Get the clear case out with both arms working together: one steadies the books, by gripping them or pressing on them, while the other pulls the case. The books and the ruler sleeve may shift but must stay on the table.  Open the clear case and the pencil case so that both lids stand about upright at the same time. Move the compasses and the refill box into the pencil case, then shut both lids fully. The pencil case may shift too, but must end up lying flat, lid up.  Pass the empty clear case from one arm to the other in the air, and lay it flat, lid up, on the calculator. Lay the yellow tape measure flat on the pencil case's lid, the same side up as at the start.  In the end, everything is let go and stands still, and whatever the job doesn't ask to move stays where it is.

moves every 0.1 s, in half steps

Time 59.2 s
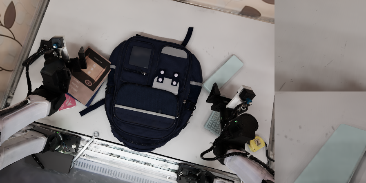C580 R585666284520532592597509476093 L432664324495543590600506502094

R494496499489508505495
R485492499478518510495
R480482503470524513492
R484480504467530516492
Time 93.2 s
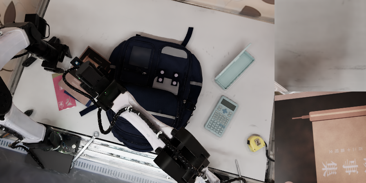C580 R452673296454578542568500574059 L424684312526596491525502597068

L514498505502500500495
L520498507502500500490
L521500511502500500490
L513500511502498500490
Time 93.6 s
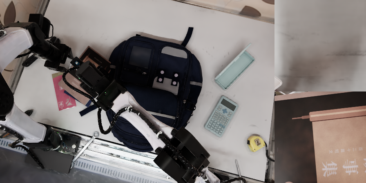C580 R452673296454578542568500574059 L426684312526596490526503596055

R500506500 L505504513504498499493
R500512500 L503508514
R500518500 L503514514
R500524500 L503518512
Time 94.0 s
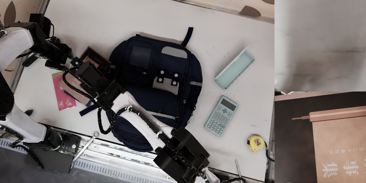C580 R452673296454578542568500574059 L427684312526596491525502597051

R500524500 L502520510
R500520500 L501518506
R500518498 L501518504
R501516498 L501516504
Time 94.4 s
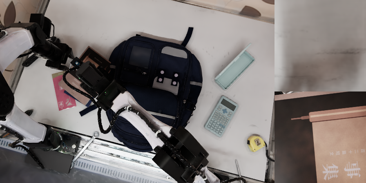C580 R452674296454578542568500574059 L427685313526596492525501597051

R501516498 L501516504
R503516497 L499516504
R502510500 L499514504
L499512504
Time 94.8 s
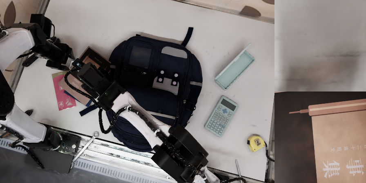C580 R452676296454578542568500574059 L427685313527596492525501597051

L499510504
L499510502
L498510500
L496508499
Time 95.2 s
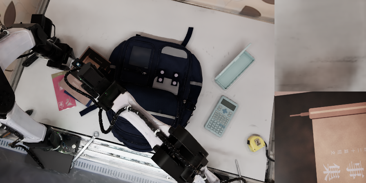C580 R452676296454578542568500574059 L428686313528596493525500597051

L496504499
L497504497
L497504497
L497504497
L497504497
L497504497
L497504497
L497504497
L497504497
L497504497
L497504497499500502495
L495504497499500502495
L495504497499500502490
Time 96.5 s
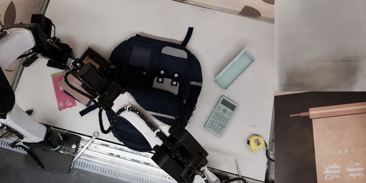C580 R452676296454578542568500574059 L428686313528596492525500597045

L497502497499500502490
L497502497499500502490
L497502497499500502490
L497502497499500502495
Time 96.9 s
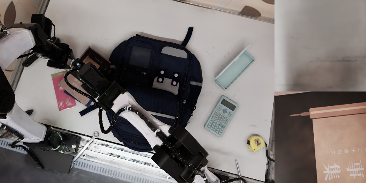C580 R452676296454578542568500574059 L428686313528596492525500597039

L497502497499500502495
R505510497 L497502497499500502495
R511520493 L497502497499500502505
R511518493 L498484499502500518500
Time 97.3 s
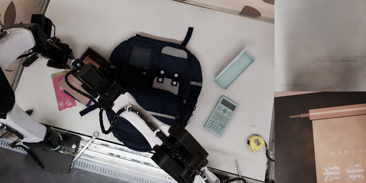C580 R452676296453577544568500574059 L428686313528596492525500597039

R510518491 L499466502506500533500
R510518489 L487450505512500549500
R510518489495498495500 L476434512515498554500
R512520489495498495500 L446432515513494544500
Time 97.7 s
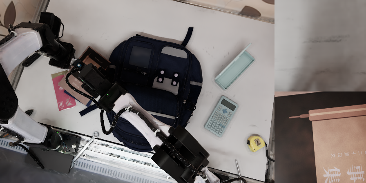C580 R452676296452576544568499574059 L428684314508600496529502596040

R509518487495498495500 L418434520511492534500
R507518486493498498500 L414442519509492527500
R509516487493500496500 L398434527512498530500
R510512489493500496500 L393428535515506535500
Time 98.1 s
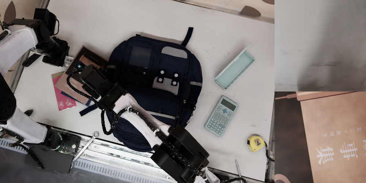C580 R452678295452576543567500574059 L419681317499600498526503596040

R506508492495502497500 L402426536515510535500
R505506495 L412426542513518530500
R502502500 L425428545512522524500
R504502501 L437432544511526518500
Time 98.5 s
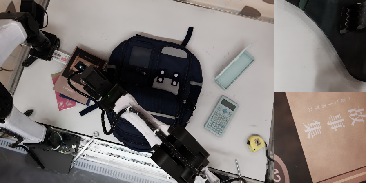C580 R453679294453578542567501574059 L408676322487599503533501595040

R504500501 L453442534507524513500
R502500501 L467448527504524507500
R504500501 L475450525503524503500
R504500501 L479450524502522501500
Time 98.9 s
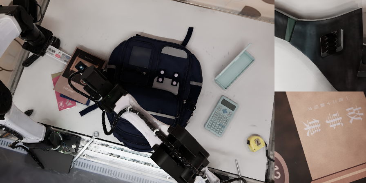C580 R453680294453578542568502574059 L404673327484599505542502591040

R504500501 L483452523504520499500
R504498501 L486452520504518499500
R504500501 L490454519504518499500
R504500501 L490454519503518497500
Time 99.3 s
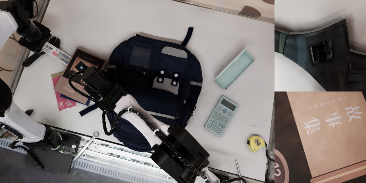C580 R453680294452577542568502574059 L402672329484598506549503587039

R504500501 L493458514503514497500
R505500503 L494460510505510497500
R506502501 L497464505505506497500
R506502501 L497466505505504497500
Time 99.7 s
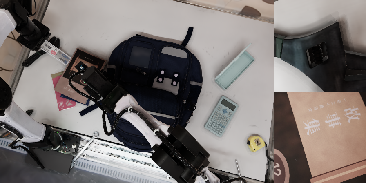C580 R453680294452577542568502574059 L401671330484599506553503585039

R506502499 L497464505505502497500
R504502499 L497464505505502497500
R504502499 L498468507506502499500
R504502499 L499474506506502499500
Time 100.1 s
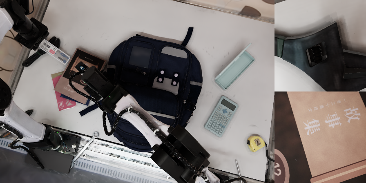C580 R453680294452577542568502574059 L401669330485599506554503584039

R504502499 L501478504
R504502499 L500482502
R504502499 L499484502
R504502499 L499488504
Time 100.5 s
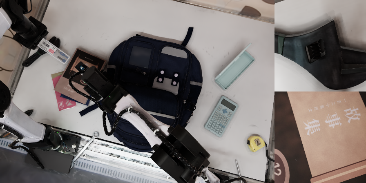C580 R453680294452577542567501574059 L401667330486599508554501584039

R504502499 L499496502
R504502499
R504502499
hold
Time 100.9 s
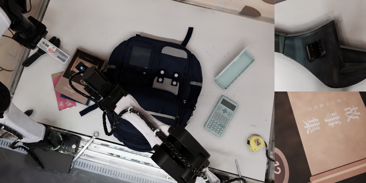C580 R454680294452577542567501574059 L401666330486599508554501584039

hold
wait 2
L488476509
L478450518498504499500
L476448520
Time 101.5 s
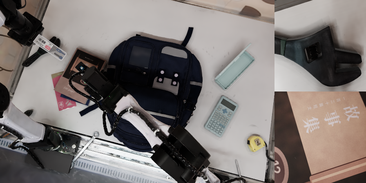C580 R454680294452577542567501574059 L399659333486598512554498584039

R505468497 L518454498490512492500
R510434491 L565476463476518487500
R510414491 L592494447471520484500
R499392496504498509500 L604502448475518483500
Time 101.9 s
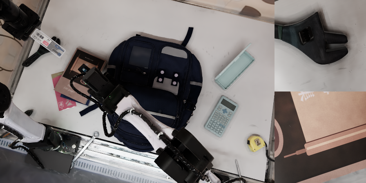C580 R460680290461584537568499574059 L406652332490599509560499580039

R482368509511498520500 L600506447480514484500
R466362521517498527500 L570504456485508489500
R467350518520500532500 L567502453485506491500
R472344513520500532500 L572502449485506491500
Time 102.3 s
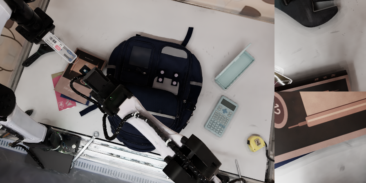C580 R463673287464587535567498574059 L417652328496600505566499575039

R469358516520500532500 L555506456488502493500
R478360510520500532500 L565506453487504491500
R476388512518500531500 L546506462488500493500
R496400499514500525500 L556506453488500493500
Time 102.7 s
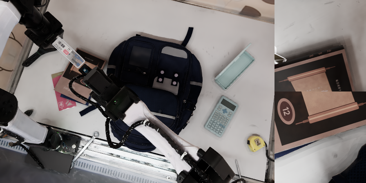C580 R466664284463585536567498574059 L426651323499600502568499573039

R508400490512502524500 L566506443486502493500
R522396482512502522500 L580506431486502493500
R507396496514502525500 L562504443488500493500
R512406499513504526500 L558504443486498493500
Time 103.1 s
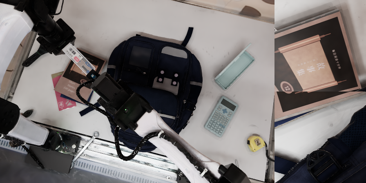C580 R475659278465587535568498573059 L437651317503600500571498571039

R519422495510506522500 L562506442484498494500
R534432486507506519500 L570508431484500494500
R515432494509506520500 L559508440484500496500
R513428495512506522500 L557508439484500496500
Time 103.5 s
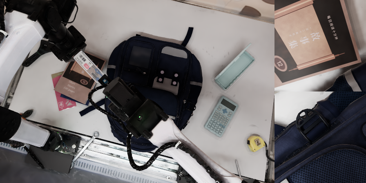C580 R485657272470590532570498572059 L447650310505600497573498569039

R517430494512506522500 L559506440484498496500
R534436486507506519500 L569508429484498494500
R518434498510506522500 L557508439484498496500
R516436498509506520500 L557508439484498496500
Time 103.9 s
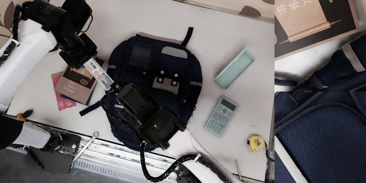C580 R495655267473591531572498570059 L456650303508599494574498567039

R519442493509506518500 L560510442484498496500
R531446484506506517500 L568512434484498496500
R517446494509506518500 L556510443484498496500
R519446493509504518500 L559512448487498497500
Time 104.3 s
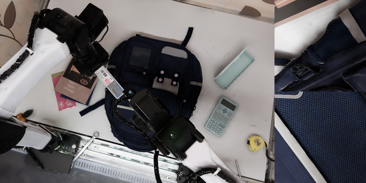C580 R505653261477593528574498568059 L466650296510599490576499565039

R521450493508504517500 L565514453489496497500
R535454485506506515500 L576518450489496499500
R517452494508504517500 L564518460489498499500
R518454491508504517500 L565522463489496499500
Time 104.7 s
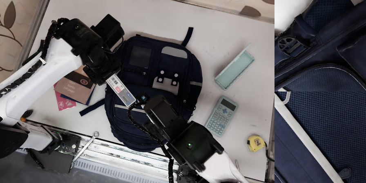C580 R514651255481595526576497565059 L476651289512599488577498564039

R522458490508502515500 L572524466490496500500
R537462483505504513500 L586526462490496500500
R519460493508502517500 L572524468490498500500
R493462506511500518500 L569534469487496499500
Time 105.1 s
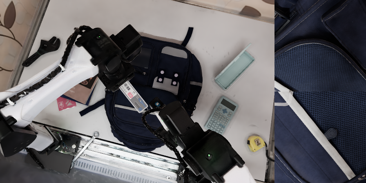C580 R524650250485596523577496563059 L487652284513598487578498563039

R472468519511498520500 L567542469487496499500
R463472526512500522500 L570548468487496499500
R462470528514500523500 L557540472489498499500
R460470530514500523500 L539544482489496497500
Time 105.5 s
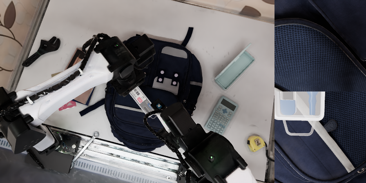C580 R525650249486597522577497564059 L495656281514598485578499562039

R460470530514500523500 L524548490489496497500
R463470532515500521500 L517558492487496499500
R466470531515502519500 L511564487486496501500
R474472527514502515500 L507562488486498503500
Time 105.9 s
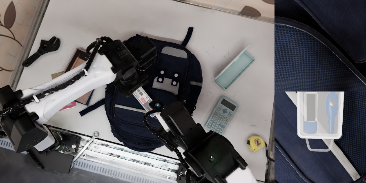C580 R522649250481595523577500564059 L497660281517597484578497563039

R479476524513502511500 L505554488486498503500
R488480517510502508500 L503548489488498503500
R494490510505500503500 L501548487489498505500
R499496502 L497550486489498505500
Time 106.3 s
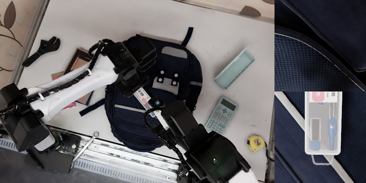C580 R520646253477593528577500564059 L498664281518597483578496563039

L497550488489498505500
L497546486489498507500
R502504500 L497538488489498507500
R501504498 L497534486489498507500
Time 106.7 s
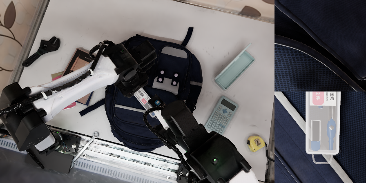C580 R520646253476593528577500564059 L498666281518597483578496563039

R501504498 L495532487489498507500
R501504498 L495532487489498507500
R504504499 L494532485489498507500
R504504499 L495528487489498507500
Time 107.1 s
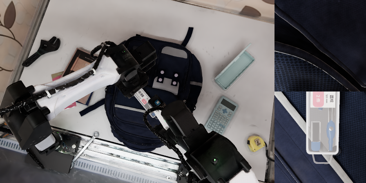C580 R520646253476593528577500564059 L499668280518596481577498563039

R502504500 L496518491493498504500
R501504498 L495512495
L493508498
R501504498 L494508499
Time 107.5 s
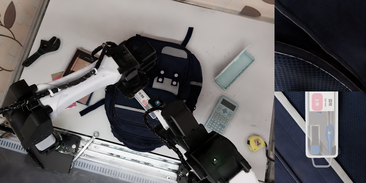C580 R520646253476593528577500564059 L499669279518596478577500564039

R502504500 L494508499
L494506499
L496506499
L496506499
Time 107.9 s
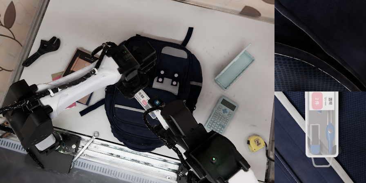C580 R520646253477593528577500564059 L499669279518596478577500564039

L496504499
L496504499
L496502501
L494502501
L496502501
L496502499
L496502499
L496502501
L496502501
L496502499
L496502501
L496502501500500502515
L496502501500500502515
L498500499500500500511
